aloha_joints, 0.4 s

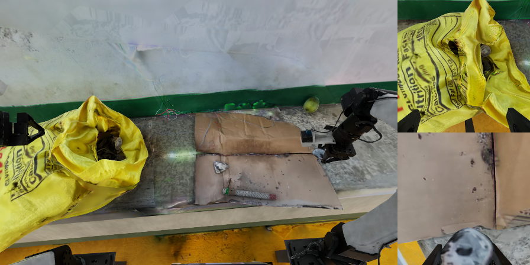R joints -17 102 74 -68 -4 -96, 283 -433 81, -8 11 -99, 97 -20 -11, 50. L joints 13 77 99 -84 7 10, 273 401 317, 48 -1 -88, 0 -100 1, 95. Camera 4 -2 692, 54 -2 -84, -6 -100 -2
[0.225, 1.336, 1.722, -1.473, 0.118, 0.182, 1.00, -0.300, 1.777, 1.285, -1.193, -0.076, -1.669, 0.53]

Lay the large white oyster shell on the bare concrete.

[0.225, 1.336, 1.722, -1.473, 0.118, 0.182, 1.00, -0.455, 1.960, 1.469, -1.198, -0.047, -1.638, 0.48]
